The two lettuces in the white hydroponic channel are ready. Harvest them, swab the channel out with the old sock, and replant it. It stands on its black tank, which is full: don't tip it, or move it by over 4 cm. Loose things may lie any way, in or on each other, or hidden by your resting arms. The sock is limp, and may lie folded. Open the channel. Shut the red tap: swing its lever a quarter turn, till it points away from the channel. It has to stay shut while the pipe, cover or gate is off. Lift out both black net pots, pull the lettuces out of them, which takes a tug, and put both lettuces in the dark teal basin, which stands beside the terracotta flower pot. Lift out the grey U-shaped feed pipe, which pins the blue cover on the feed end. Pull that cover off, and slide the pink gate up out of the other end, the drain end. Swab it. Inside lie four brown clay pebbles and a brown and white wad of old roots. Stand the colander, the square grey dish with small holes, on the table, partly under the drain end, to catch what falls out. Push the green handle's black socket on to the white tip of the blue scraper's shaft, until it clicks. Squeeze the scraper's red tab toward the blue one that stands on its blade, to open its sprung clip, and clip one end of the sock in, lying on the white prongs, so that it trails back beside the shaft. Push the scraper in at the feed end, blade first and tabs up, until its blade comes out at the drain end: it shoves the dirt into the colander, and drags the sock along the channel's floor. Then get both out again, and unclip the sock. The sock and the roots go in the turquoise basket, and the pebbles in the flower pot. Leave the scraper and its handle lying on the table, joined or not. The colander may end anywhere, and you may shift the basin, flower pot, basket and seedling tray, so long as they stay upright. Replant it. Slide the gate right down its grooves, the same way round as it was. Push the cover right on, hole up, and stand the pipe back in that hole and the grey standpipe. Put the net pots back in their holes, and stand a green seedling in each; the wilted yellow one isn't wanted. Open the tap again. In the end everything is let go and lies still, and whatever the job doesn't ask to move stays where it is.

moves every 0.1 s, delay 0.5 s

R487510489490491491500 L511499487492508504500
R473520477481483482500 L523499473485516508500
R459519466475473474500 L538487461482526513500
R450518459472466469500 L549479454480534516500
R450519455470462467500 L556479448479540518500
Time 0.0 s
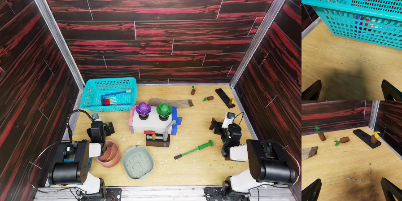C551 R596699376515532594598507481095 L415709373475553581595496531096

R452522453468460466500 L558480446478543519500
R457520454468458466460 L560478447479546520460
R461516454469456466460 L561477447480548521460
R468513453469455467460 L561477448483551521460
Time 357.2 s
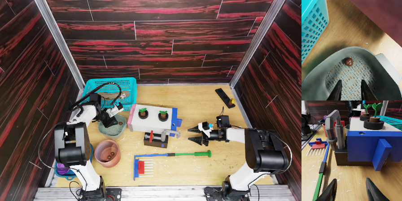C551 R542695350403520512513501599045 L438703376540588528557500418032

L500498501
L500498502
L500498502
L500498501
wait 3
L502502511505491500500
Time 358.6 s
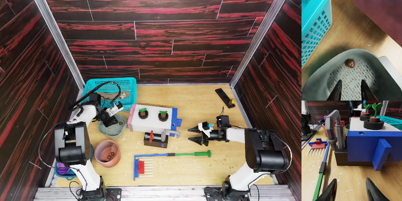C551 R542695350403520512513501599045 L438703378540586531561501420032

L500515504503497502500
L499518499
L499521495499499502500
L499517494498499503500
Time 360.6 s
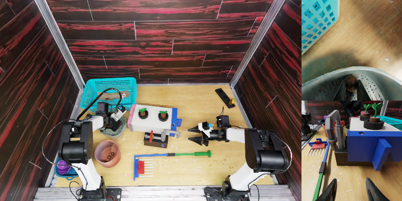C551 R542695350403520512513501599045 L442717381534583545574506433020

L497489487495501500490
L493476479492501501490
L490464473492500501490
L487449465490499504490
L483439462490498507490
L483439447485499511490
L483444431480499513490
L483457416477500516490
L485465409476501517490
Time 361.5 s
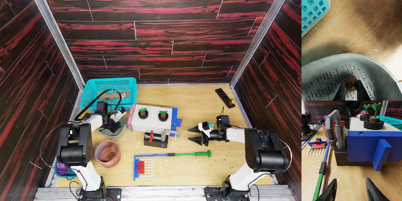C551 R542695350403520512513501599045 L441712373533588535574499433020

L486481413479504519490
L488493421483506519490
L492510433487508516490
L495522442488508513490
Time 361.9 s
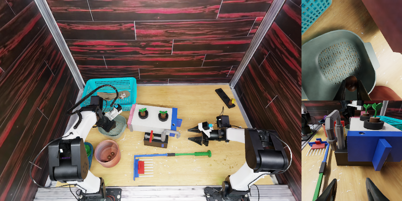C551 R542695350403520512513501599045 L436694359522595524576499435020

L496516464493505508490
L496506482497503505490
L496497495
L497495497
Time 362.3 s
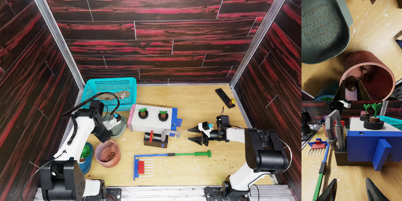C551 R542695350403520512513501599045 L434692337506600506572500431020

L498495496
L499495496
L499496496
L499498496
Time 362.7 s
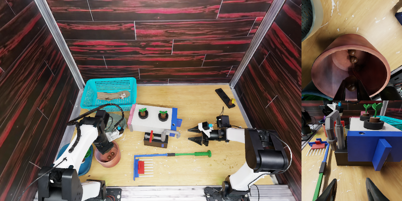C551 R542695350403520512513501599045 L434697328500600498569499427020

L500500497
hold
hold
hold
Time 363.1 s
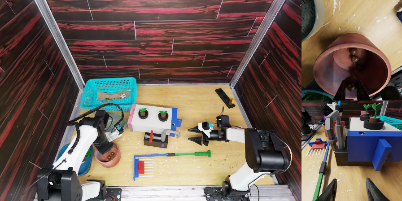C551 R542695350403520512513501599045 L433696328499600500569501427020

hold
L500514506503500499490
L501527512506500499490
L501537507503500499490
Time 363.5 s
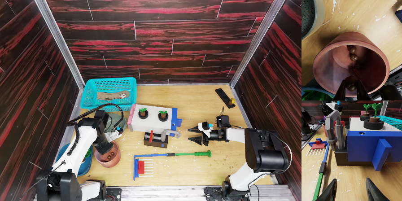C551 R542695350403520512513501599045 L433695328499600500569501427020

L501539504502500500490
L501526506
L501514509
L501503513504500499514
L501501511503500499513
L501501508502500499510
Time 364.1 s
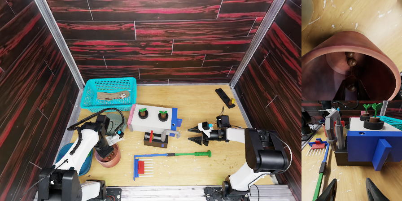C551 R542695350403520512513501599045 L433705325499600498569499427020

L501501508
L501500507
L501499505
L502485498498501500500
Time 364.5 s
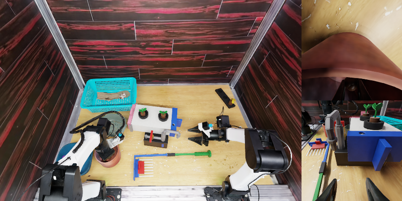C551 R542695350403520512513501599045 L433709325499600498569500427026

L502472491495501500500
L509454494495504499500
L515445495494507499500
L530441502495514497500
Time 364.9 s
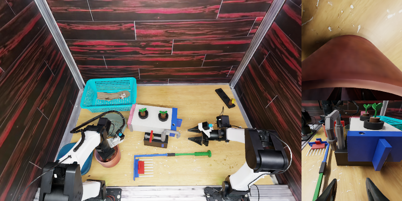C551 R542695350403520512513501599045 L433709327499600499569500427031

L541442506495519496500
L552451507494522496505
L558456507494524495505
L564462506494524495500
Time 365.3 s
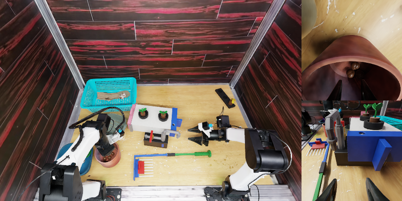C551 R542695350403520512513501599045 L435698330499600500566501425031

L566465506495524494500
L570471505496523493500
L571474505497522492500
L574479505498521490500
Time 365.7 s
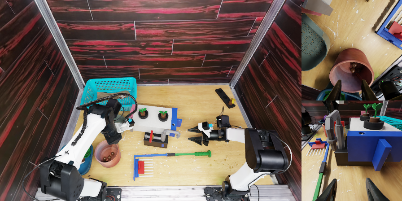C551 R542695350403520512513501599045 L449682337502600502550501413034

L577483505499520488500
L578492502499520485500
L579498500499521483500
L566507495498518486500
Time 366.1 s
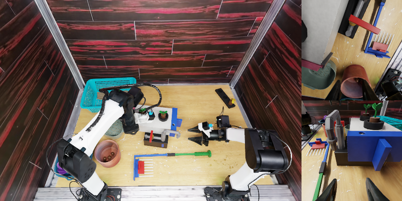C551 R542695350403520512513501599045 L473670344510600502524500403036

L555512494499515488500
L534509494499510491500
L519503497499506494500
L509502498499503496500
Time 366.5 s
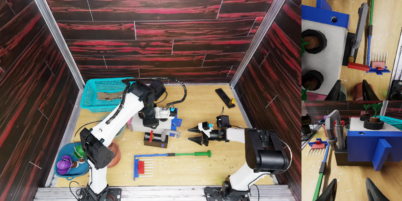C551 R542695350403520512513501599045 L498665348522598501502500400036

L505503498498502498500
L505503499
L503503498
L503503498
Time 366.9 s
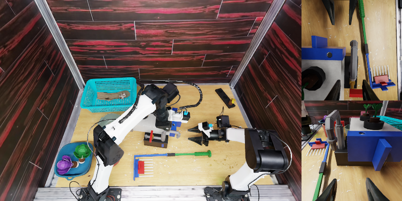C551 R542695350403520512513501599045 L513668346531595497488501401036

L502503499
L501502499
L500502500
L500502500
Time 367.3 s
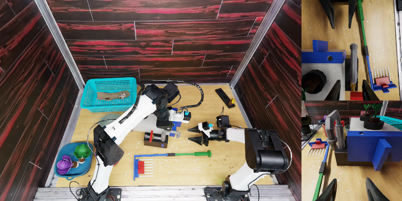C551 R542695350403520512513501599045 L515668346533594496486501401036

L499502500
hold
hold
hold
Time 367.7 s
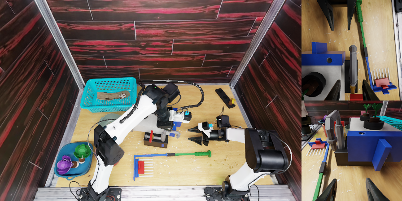C551 R542695350403520512513501599045 L515668346534594495486500401036

hold
L506507500501499499500
L512516501502498498500
L513521500502498498500
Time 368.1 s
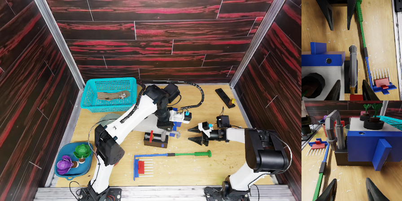C551 R542695350403520512513501599045 L515669346534594494485499401036

L515517499503499498500
L511508500504499497500
L507503500503498498500
L503498501503498498500
L502492502503498498500
L502490502503498498500
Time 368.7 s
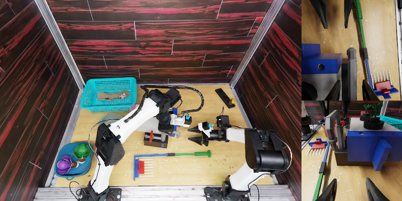C551 R542695350403520512513501599045 L517677345531595492485496401036

L501490501503498498500
L501490501503498498500
L501490501503498499500
L500490500503499499464
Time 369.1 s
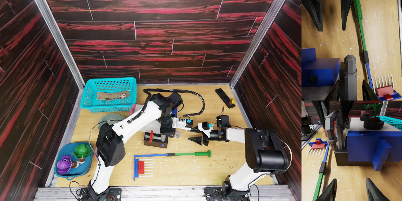C551 R542695350403520512513501599045 L519682344531595491485496401036

L499491500503499499464
L499492501502499499484
L499495502501499499490
L499500501500500500490
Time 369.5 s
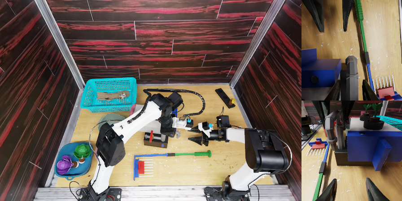C551 R542695350403520512513501599045 L519682344532594492485497401036

L499501501500500501489
L498499500
L497496499499500502490
L497491498
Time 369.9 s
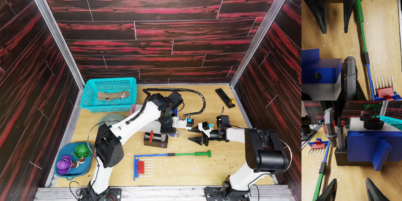C551 R542695350403520512513501599045 L519679344533594494486499401012

L497486499
L498485499
L499486498498500503490
L502489500498500502490
L504495501497500502490
L502505499496500504490
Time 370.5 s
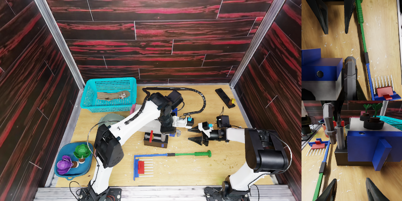C551 R542695350403520512513501599045 L519677344534594495486500401012

L502510499496501504490
L501512498496501504490
L501512498497501503490
L502511499497501503490
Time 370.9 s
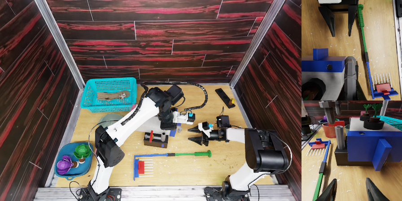C551 R542695350403520512513501599045 L520667345536593498487503401012

L503511499497501502490
L503510500497501502490
L502507500
hold
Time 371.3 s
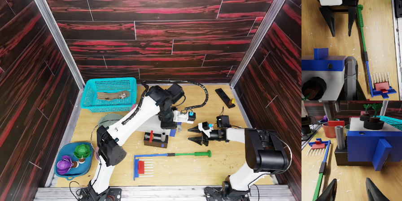C551 R542695350403520512513501599045 L519667345535594497487502401012

L501498499
L501497499
L501497499
L501498499
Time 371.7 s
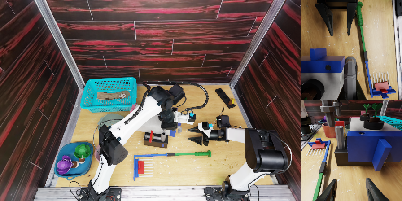C551 R542695350403520512513501599045 L520670345532594495487499401012

L500498499
L500499499
hold
hold
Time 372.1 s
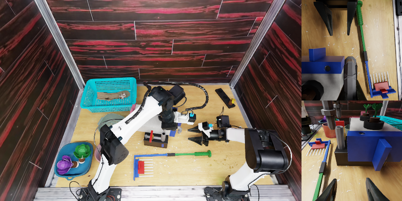C551 R542695350403520512513501599045 L520670345532594495487499401012

hold
L501499506501490498490
L503499512502480496490
L500499515503471495490
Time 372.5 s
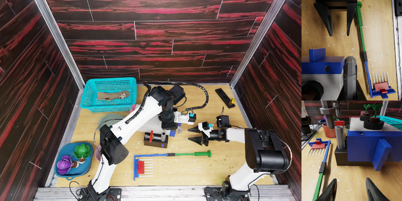C551 R542695350403520512513501599045 L520670345533594494486499401012

L498495518505465494490
L496491520506462493490
L496490521506461493490
L495493521506460493490
L495495520506460494490
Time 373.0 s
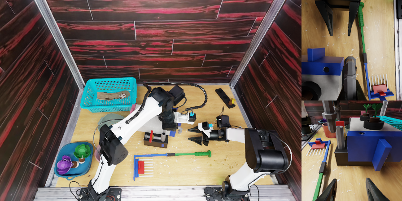C551 R542695350403520512513501599045 L520673345534594496497496400012

L494496519506461494490
L494495519506462494490
L494496517506468495490
L495496515505473496490
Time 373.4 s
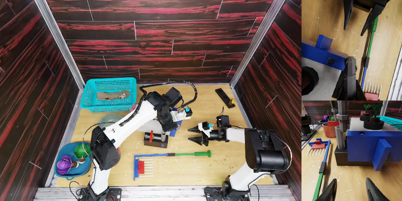C551 R542695350403520512513501599045 L518672348536593509530497405012

L496497512505481497490
L497498509505488498490
L497497507505492499490
L497496506505494499490
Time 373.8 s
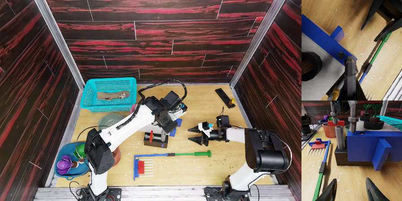C551 R542695350403520512513501599045 L516674350533592520558497419012

L497495506504495500490
L497495506504496500490
L496495506504496500490
L496495506504496500490
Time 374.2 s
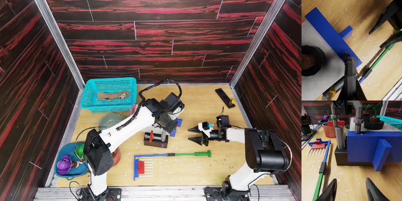C551 R542695350403520512513501599045 L516675351532592524567496426012

L497496505504497500490
L498496504503498499490
L499497503502499499490
L500498501
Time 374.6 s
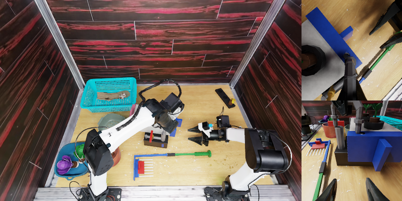C551 R542695350403520512513501599045 L516675351531592525568496427012

hold
hold
hold
hold
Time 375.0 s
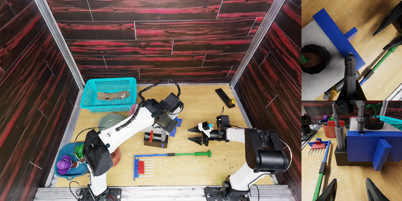C551 R542695350403520512513501599045 L515674353530591528570498429012

hold
L501501500
L501502501
L501504501499500501490
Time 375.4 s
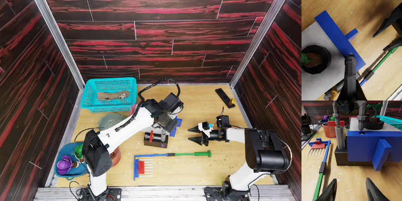C551 R542695350403520512513501599045 L515674353531591529570499429012

L502506502
L502509502
L502512503498500502490
L502512502498500503490
L503514502498500503490
L504517503498500503490
L503518503498500503490
L503520503499501503490
L503522503499501504490
L503521503499501504490
L502519501499501504490
L501521499499501504490
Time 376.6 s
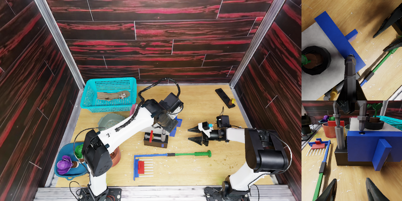C551 R542695350403520512513501599045 L515674353531590529570499429012

L500521499498501504490
L501516500499501504490
L501512500499501503490
L501512500499501503490
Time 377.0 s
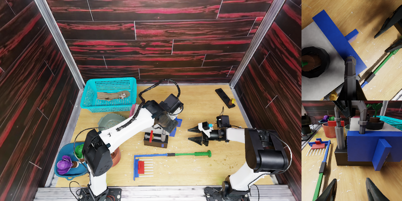C551 R542695350403520512513501599045 L516676354531590529571499429012

L501511500499501503490
L501511500499501503490
L501510500499501503490
L501509500499501503490
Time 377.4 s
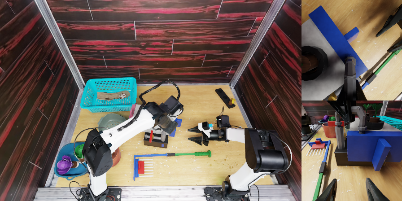C551 R542695350403520512513501599045 L516679353530591529571500429012

L500506500
L500504500
L500504499
L500504500
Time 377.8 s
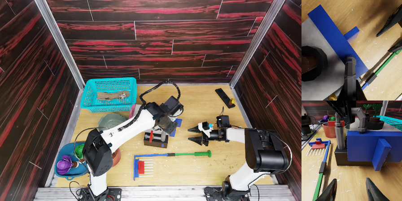C551 R542695350403520512513501599045 L516680353529591529570500429012

L500504500
L499503500
L498502500499499500490
L498502499499499500522
L498502499499499500522
L498502499499499500518
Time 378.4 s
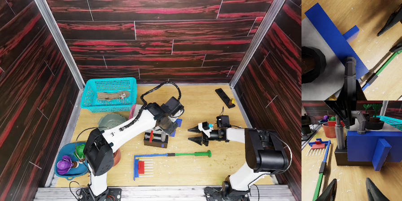C551 R542695350403520512513501599045 L516681353529591529570501429012

L498498499
L498495499
L498495499
L491484493499499500500
